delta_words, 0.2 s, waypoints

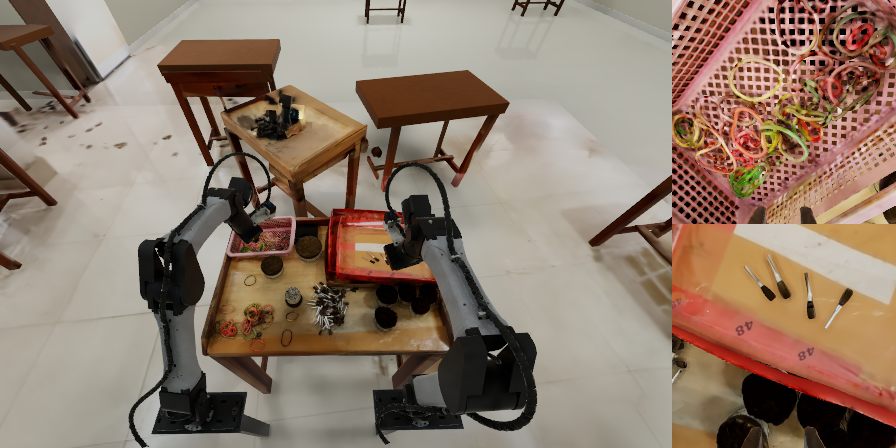R 162 631 404, -12 93 33, 95 1 32, 22. L -279 724 553, 7 97 22, 71 10 -69, 18. Camera 816, 0 76 65, 100 0 0

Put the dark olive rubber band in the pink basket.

R right 0 open 1 L left 6 up 17 near 49 tipnear 2 cw 10 open 1
